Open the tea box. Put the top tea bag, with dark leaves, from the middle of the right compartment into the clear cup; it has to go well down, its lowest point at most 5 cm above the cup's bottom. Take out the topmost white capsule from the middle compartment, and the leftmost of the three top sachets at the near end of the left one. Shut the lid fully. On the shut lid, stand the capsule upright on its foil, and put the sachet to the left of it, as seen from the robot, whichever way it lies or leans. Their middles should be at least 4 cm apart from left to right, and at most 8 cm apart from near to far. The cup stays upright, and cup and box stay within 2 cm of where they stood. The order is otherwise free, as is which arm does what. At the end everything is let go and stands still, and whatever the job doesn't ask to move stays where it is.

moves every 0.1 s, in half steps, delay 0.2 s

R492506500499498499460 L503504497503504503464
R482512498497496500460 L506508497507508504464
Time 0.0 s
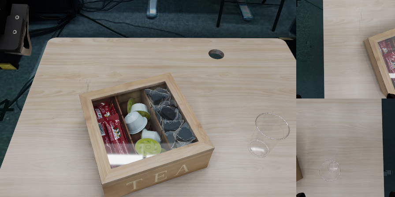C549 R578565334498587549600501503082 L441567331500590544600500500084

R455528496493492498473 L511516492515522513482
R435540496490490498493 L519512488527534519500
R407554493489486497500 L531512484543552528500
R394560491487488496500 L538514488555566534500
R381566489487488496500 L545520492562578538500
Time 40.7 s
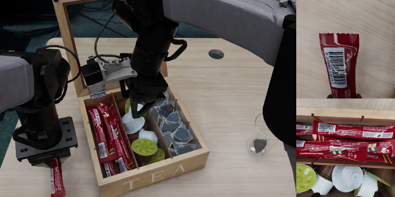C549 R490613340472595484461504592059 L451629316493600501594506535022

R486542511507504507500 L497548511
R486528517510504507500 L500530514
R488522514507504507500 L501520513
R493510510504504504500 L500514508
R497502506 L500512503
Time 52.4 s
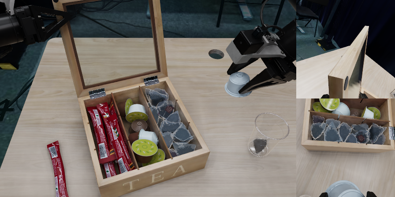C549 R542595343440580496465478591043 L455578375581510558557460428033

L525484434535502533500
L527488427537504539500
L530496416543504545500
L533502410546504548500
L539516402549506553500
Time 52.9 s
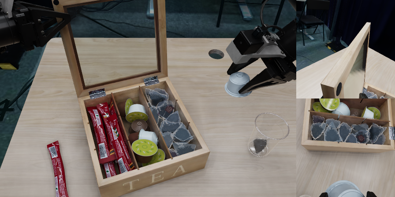C549 R542595343440580496465478591043 L458573365578513561563486424033

L540522400550508557500
L540536397550510560500
L540548395551510562500
L539566396548510562500
L536574399546510562500
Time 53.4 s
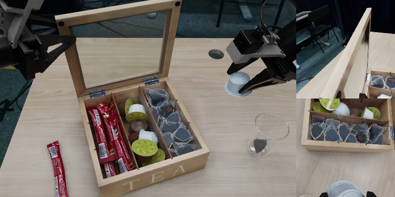C549 R542595344440580496465478591043 L465572345574518565558533425033

L533584407543512562500
L530590410540512562500
L525600420537510559495
L521606427533510557495
L518608441530510554500
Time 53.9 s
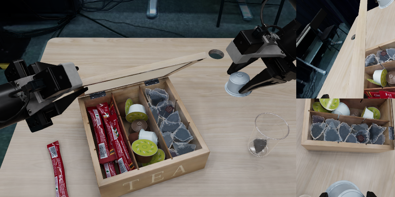C549 R542595344440580496465478591043 L472585325569526568531574441030

L516608451527508551500
L513602462526508547500
L510598470523508544500
L506586480521508539506
L506578486521508536506
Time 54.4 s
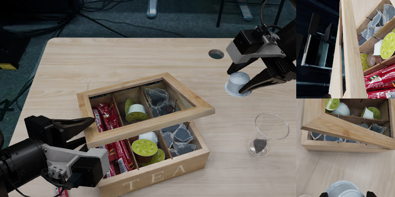C549 R542595344440580496465478591043 L476601316565532569506589454029

L503566489517506526505
L502556493514504520500
L500538497511502512500
L501526499508502509500
L501514501508502506500
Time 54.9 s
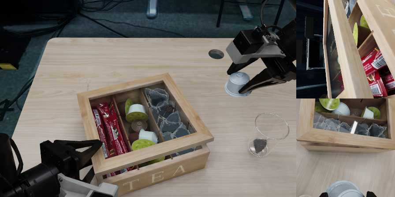C549 R542595344440580496465478591043 L477612313562536569491591460035

L503508503507504504500
L493506501504500501500
L484506498503498500500
L465502495497490494511
L454500486492486489511
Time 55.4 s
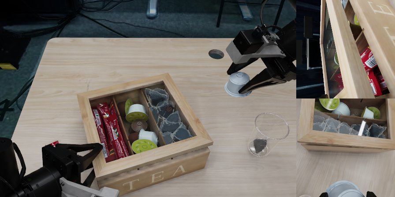C549 R542595344440580496465478591043 L476614313560537571490592461036

R490500496 L459488489482472478506
R479500493500500503500 L473482490472464471500
R454500484500500506500 L480476494461450460500
R427502476503502509500 L463478502451428452500
R389502463507502513500 L446480508442410448500
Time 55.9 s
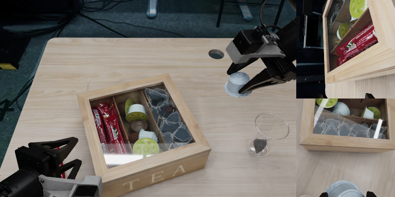C549 R539596342440579494465480591043 L465609314544540581512586451046

R366492459511504517500 L435484510439400445500
R354484463517506520500 L428492511436390445500
R352482473517510523500 L425502511434384446500
R372488485514512523500 L436516506436382448500
R390490495514514523500 L443522502439378451500
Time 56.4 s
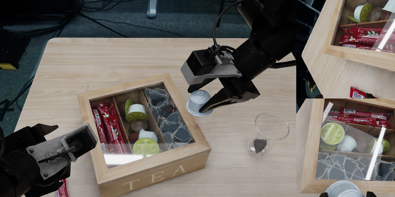C549 R516598331437577491461478590043 L459604316519559579557558442046

R426508507514514520500 L453530495441376454500
R450524512514512517500 L461530491443376455500
R471524516514510514500 L466528488447380457500
R480518519517508512500 L475526485448384458500
R483500519517504512500 L481528483455400462500
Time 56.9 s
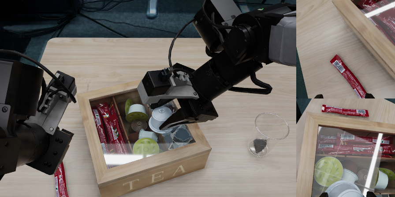C549 R503606328432573494467478592043 L454608317493588548598515486046

R484494515515502510500 L486530480461414468500
R487488512514502509500 L492548477472440477500
R489490508513502507500 L499566479481460483500
R490490507513502507500 L502566482488478487500
R490492507513502507500 L502566484492486491500
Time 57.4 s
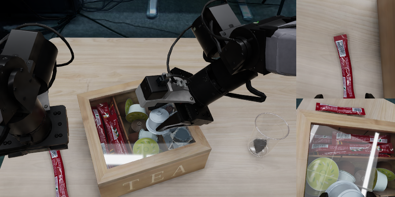C549 R502607329431572496469475592043 L451615316491596526596502526046

R491488506511500506500 L503542497497492494500
R493484510511500506500 L503526503500494494500
R496486510508500503500 L503518503
R497494506 L503518500
L501518499
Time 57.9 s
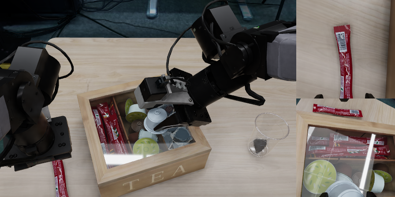C549 R501605330429570499470470590043 L452619315492597524595501530046

L501518496
L501516496
L500510497
L500504500
hold
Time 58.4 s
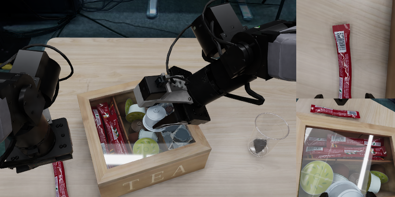C549 R501605330429570500470470590043 L452621315493597523595500531046

hold
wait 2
R501508499 L499510501
R501518499 L498520507
R503536497 L497542511
R503554497 L495556518
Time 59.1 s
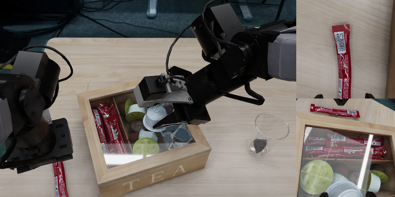C549 R501605330429571500470469590043 L452623315493597522595500532046

R504554499 L498564518
R501546504 L500562520507502502500
R500534508 L501546521510504502500
R500528506 L502532523510504502500
R501526504 L501512524510504502500
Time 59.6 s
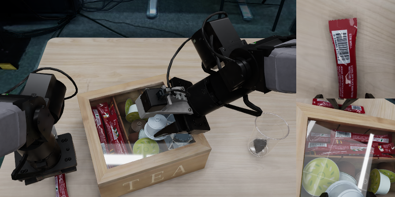C549 R501611329429570501470468590043 L451637314492598519595501532046

R503524503 L500504520508504500500
R504524501496500499524 L500504511504502501495
R503526500496500499524 L501504504501502501495
R504522499496500499514 L500504500500502503492
R501514499 L499504499499504501492
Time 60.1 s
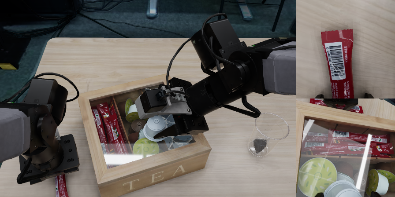C549 R501613329429570501470468590066 L451637317493597523595499532042

L499504499499502501492
L500504497499502501492
L500504497499502501492
L500504494497502500492
L500504494497502500492
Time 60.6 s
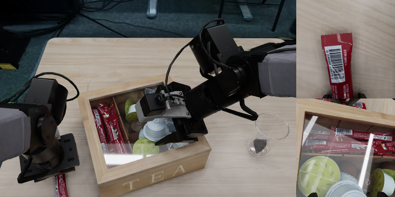C549 R501614329429571500470469590066 L451637318492597524595499532028

L502504493497502500492
L502504493497502500492
L502504493497502500492
L500504492497502500495
L500504492497502500495
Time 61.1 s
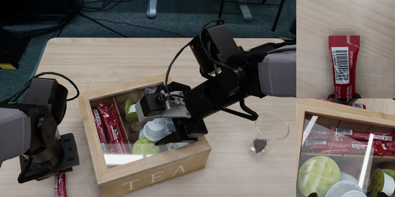C549 R501614329429571500470470590066 L451637318492597524595499532021

R507490499 L500492492497502500506
R514480497 L502482493
R534454498 L502452493
R552428497 L501420496
R574404498500514500500 L501374499
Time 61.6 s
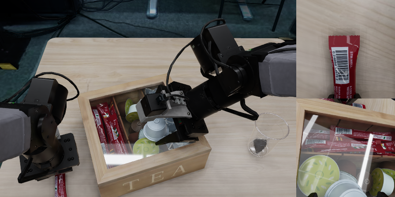C549 R503615329429571500469470590066 L451637318492597523595500532021

R588388499503526497500 L501344501
R606398492499546493500 L510352496
R620414492493560487500 L519376485493502501500
R629432495489572483500 L548418487489502500500
R633442497485578481500 L574442498490500501500
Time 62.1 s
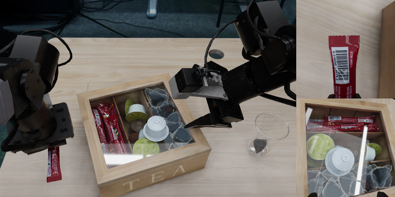C549 R521599332431571514487469594066 L452614323493596528595498531021

R619450496486572483500 L600464517490494501500
R605452496488566484500 L611470535494488503500
R575460494492550486500 L603468540500484503500
R557466493495538489500 L587466538504482504500
R537472492497524491500 L553480526504482504500
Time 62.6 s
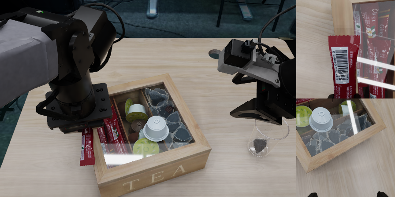C549 R542593332447578534524475594066 L475609328496598521597499524021

R526474495500518494500 L531494518504484504500
R518472496503512494500 L507506507504486504500
R514470497504510496500 L500508508507488504500
R514470497504510496500 L496502507507492504500
R513470499504510496500 L496498507507494504500
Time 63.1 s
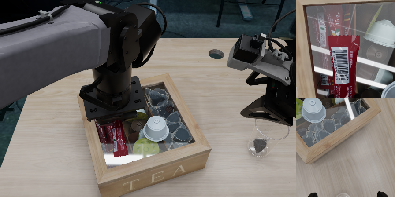C549 R544593331451580534530478593066 L483611331494598520596500529021

R511474497506508497500 L497492508507494504500
R509486497503506497500 L497490508507496504500
R506498497 L498490507506496503500
R501502501 L498490507506496503500
L497490506506496503500
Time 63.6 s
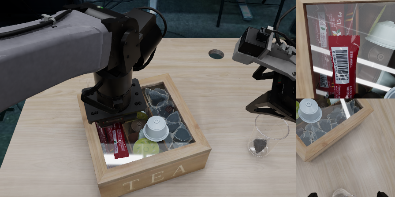C549 R546589331454580538533476591066 L483612331493598520595501530021

L498490507
L500492506
L501492504
L503492503
L503492503
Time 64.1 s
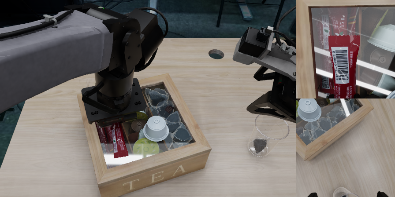C549 R546589331455580538534476591066 L482612331491597522595502532021

L503492503
L501494501
hold
hold
hold
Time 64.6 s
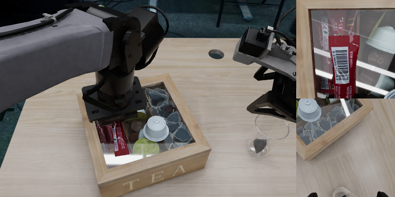C549 R546589331455580538534476591066 L482611332491597522595501532021

L501506499
L501512499
L503528500
L504544499
L501550496
L500550494
L501536499
L501528499
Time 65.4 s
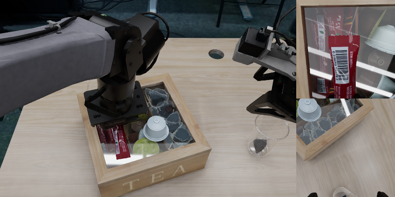C549 R546589331455581538534476591066 L483615331492597523595501531021

L500524497497500500522
L497524494496500501522
L496524493496500501513
L496520493
L497512494
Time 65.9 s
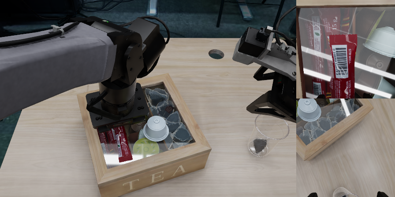C549 R546589331455581538534476591066 L483617332492597524595500531041

L499504499
L500494500
L500486500
L500460497
L500436497
L495410483
L484400460
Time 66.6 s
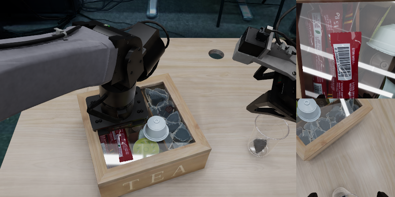C549 R546589331455580538534476591066 L484614333492597524595499531041

L467402420
L457402395
L455412393
L455424402494498503500
L463446424493498504500
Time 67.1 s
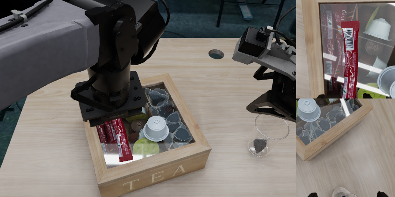C549 R546589331455580538534476591066 L481600323494596526595498530041

L470458443494498506500
L478470460496498504500
L482474473
L483474480
L485474481
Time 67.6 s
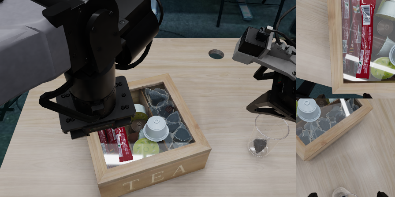C549 R546589331455580538534476591066 L479596315492597522595500531041

L486474483
L486474486
L488476487
L492486491
L494498494
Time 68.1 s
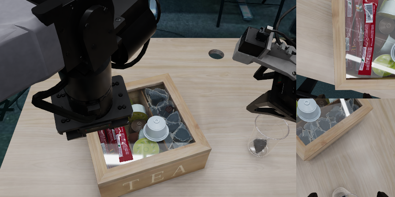C549 R546589331455580538534476591066 L477593314493597524595499531041

L497502497
hold
hold
hold
hold
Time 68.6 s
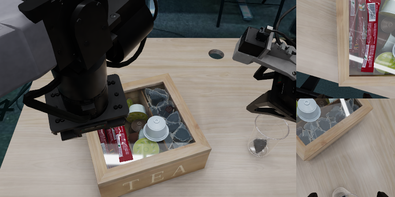C549 R546589331455580538534476591066 L476592313492597523595501531041

hold
hold
hold
hold
hold
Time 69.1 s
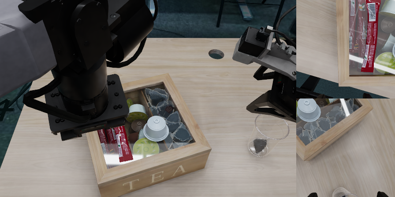C549 R546589331455580538534476591066 L476592313492597523595501531041

hold
hold
hold
hold
hold
